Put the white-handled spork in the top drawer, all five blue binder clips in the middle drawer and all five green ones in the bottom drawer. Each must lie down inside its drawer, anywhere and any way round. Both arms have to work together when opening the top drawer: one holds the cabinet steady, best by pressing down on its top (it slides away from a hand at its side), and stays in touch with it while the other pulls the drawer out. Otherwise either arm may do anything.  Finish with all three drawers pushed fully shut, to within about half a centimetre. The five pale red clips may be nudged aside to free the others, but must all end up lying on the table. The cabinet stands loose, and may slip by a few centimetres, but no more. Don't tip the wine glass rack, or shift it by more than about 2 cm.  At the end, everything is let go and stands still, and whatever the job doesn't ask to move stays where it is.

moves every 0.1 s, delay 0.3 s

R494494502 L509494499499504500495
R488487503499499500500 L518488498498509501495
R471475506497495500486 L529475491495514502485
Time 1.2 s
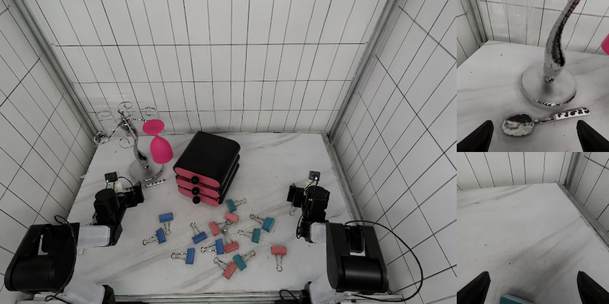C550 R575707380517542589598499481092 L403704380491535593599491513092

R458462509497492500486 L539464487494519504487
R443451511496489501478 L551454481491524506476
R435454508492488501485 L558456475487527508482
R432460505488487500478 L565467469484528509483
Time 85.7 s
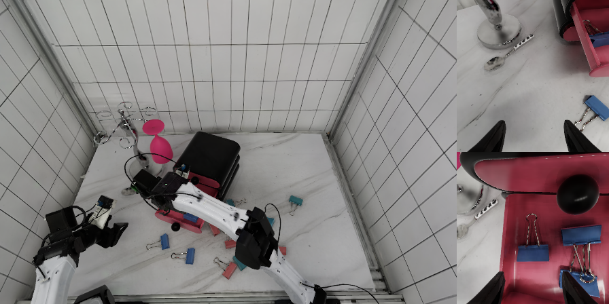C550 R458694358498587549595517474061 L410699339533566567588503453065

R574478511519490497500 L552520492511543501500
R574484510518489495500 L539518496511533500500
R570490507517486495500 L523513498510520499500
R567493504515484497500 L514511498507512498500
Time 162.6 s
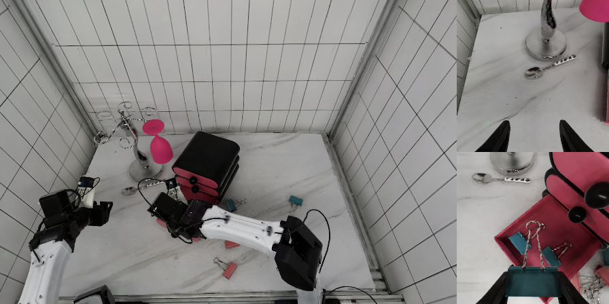C550 R457689347477577560593501536049 L395689352505565576600500493054

R517537524505520494490
R514521523506514497490
R509503519508509499490
R505495514508507500490
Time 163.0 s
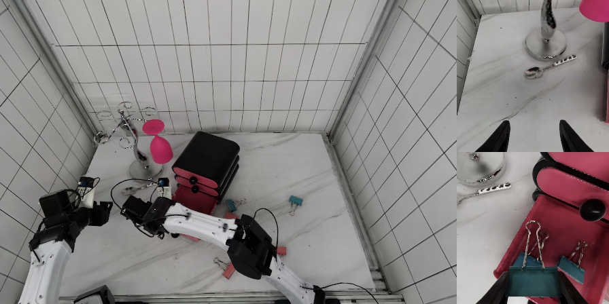C550 R451702354500578563600496504049 L395689352505565576600500493054

R501494512507505501490
R499495512506503502490
R500497511506503501490
R501498510505503501490
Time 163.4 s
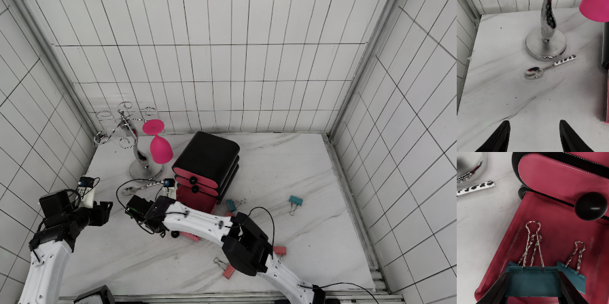C550 R453706356505578562600495497049 L395689352505565576600500493054

R503499510505503500490
R503499509505503499490
R504499508505503499490
R504499508505503499490
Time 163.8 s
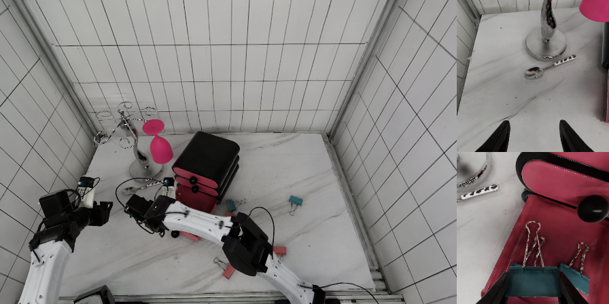C550 R452705357504578563600498497049 L395689352505565576600500493054

R504499508505503499490
R504499508505503499490
R504499508504503499490
R504499508504503499490
R504500507504503498490
R504499507504502498490
R504499506504502498490
R504500506504502498490
R504500506504502498490
R504499506504502498490
R504500506504502498490
R504500506504502498490
R504500506504502498490
R504499506504502498490
R504499506504502498490
R504500506504502498490
R503500506504502499490
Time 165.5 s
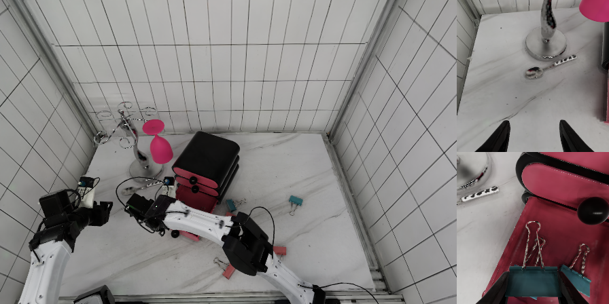C550 R452705358503577563600498497049 L395689352505565576600500493054

R504499511504502499490
R506497515505502500490
R508499518505502500490
R510502519505502499490
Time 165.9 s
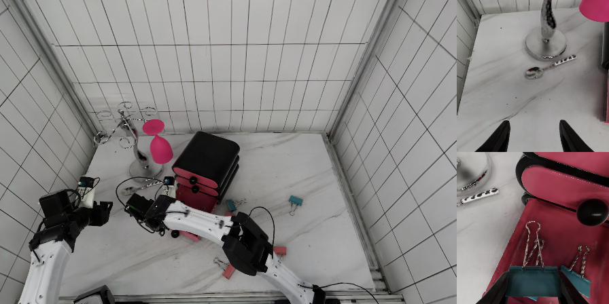C550 R452705358503577564600499496049 L395689352505565576600500493054

R508508516505501498490
R505514513504500499490
R503521510503500499490
R502525509502499499490
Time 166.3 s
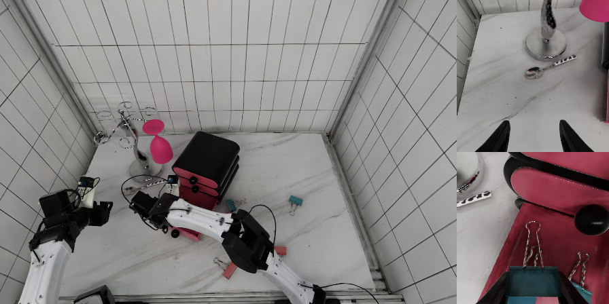C550 R454708362505577564600498494049 L395689352505565576600500493054

R501518513
R502514516501499500490
R503510517
R504509516
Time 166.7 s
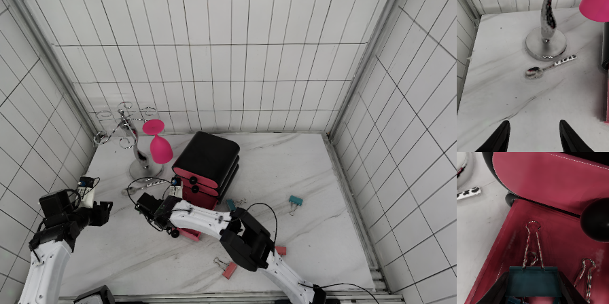C550 R456714364506576565600498494049 L395689352505565576600500493054

R504509511
R502510507
R501509503500498499490
R500508502
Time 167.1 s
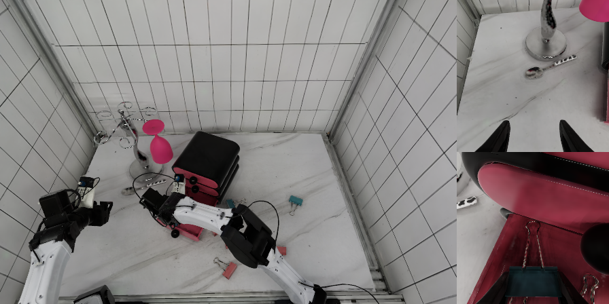C550 R457714369505575566600500493049 L395689352505565576600500493054

R501506502501499498490
R499501503
R500501503501500499514
R500501503501500499511
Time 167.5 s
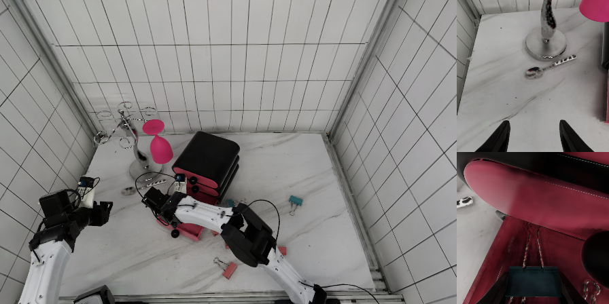C550 R458716370505576565600499494049 L395689352505565576600500493054

R500501503501500499510
R499500503
R500501503
R499500503
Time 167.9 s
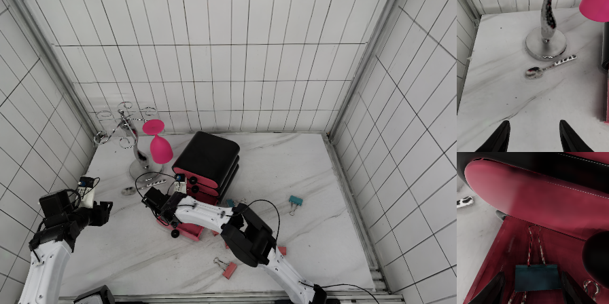C550 R458716370505576565600499494059 L395689352505565576600500493054

R498494497502500498500
R497487490502500497500
R495479484503501498500
R493473479503501498500
R492466477503501499500
R494459478503502499500
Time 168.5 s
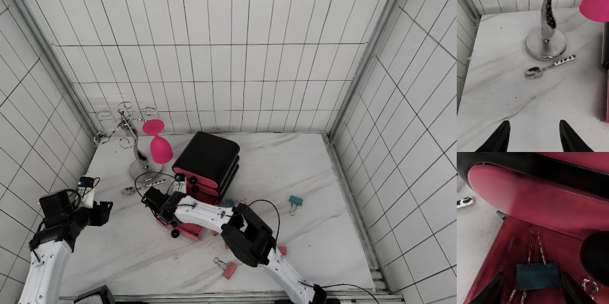C550 R458715369505576565600498494059 L395689352505565576600500493054

R499463485503502499500
R503471490502503498500
R517485491501503496500
R526490491501504496500
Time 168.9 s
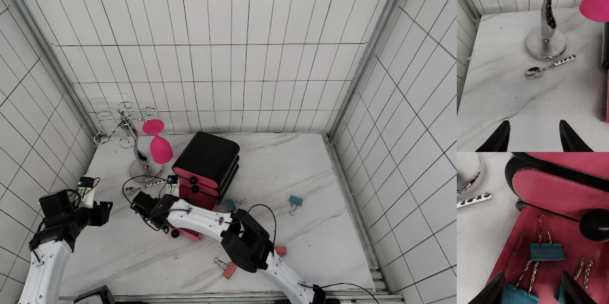C550 R453707362504575566600498496059 L395689352505565576600500493054

R541490493502507499500
R549479498506509505500
R562471496508511508505
R571467494509512509505
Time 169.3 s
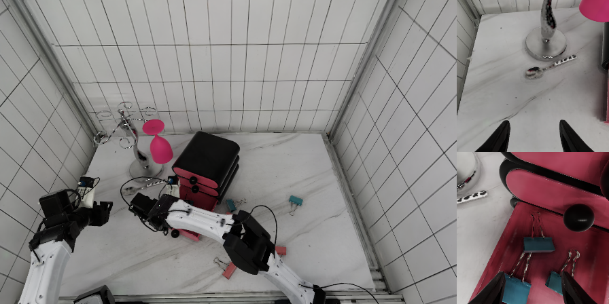C550 R458706359509576564600493494059 L395689352505565576600500493054

R576471491508512508506
R577477489507512506500
R574489493503510506500
R572497497500507505500
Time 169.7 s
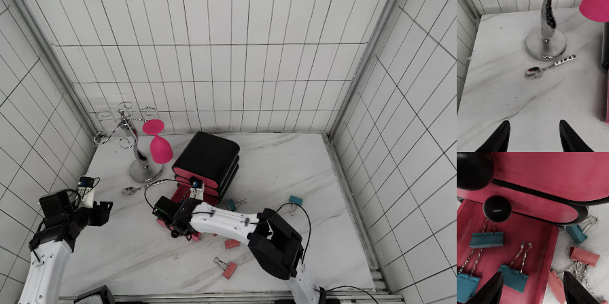C550 R480703354514576564599494485064 L395689352505565576600500493054

R572503509500506505500
R571506516500504504500
R569507524502503503500
R567508528503501502500
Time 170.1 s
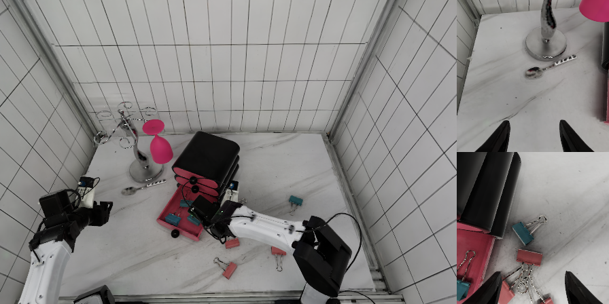C550 R507701352519575563596497473067 L395689352505565576600500493054

R566507531503500502500
R565506532504499502500
R560506533505498501500
R556508532505496501500
